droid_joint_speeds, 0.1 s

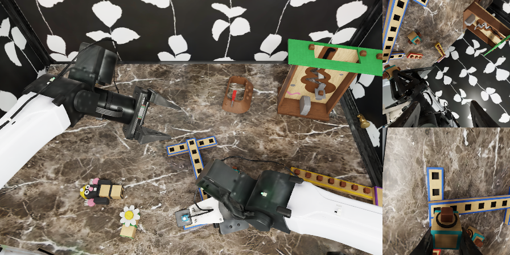R joints 60 80 52 -43 1 -44, 153 -48 97, 18 28 -94, 95 20 23, 31. L joints -19 90 79 -46 53 -80, 303 58 253, 5 -86 -51, 69 -34 64, 64. Camera 1 5 712, 53 1 -85, 0 -100 -1

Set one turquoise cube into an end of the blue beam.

[-0.04, 0.00, 0.03, -0.04, -0.05, -0.02, 1.00, 0.00, 0.00, 0.00, 0.00, 0.00, 0.00, 0.29]
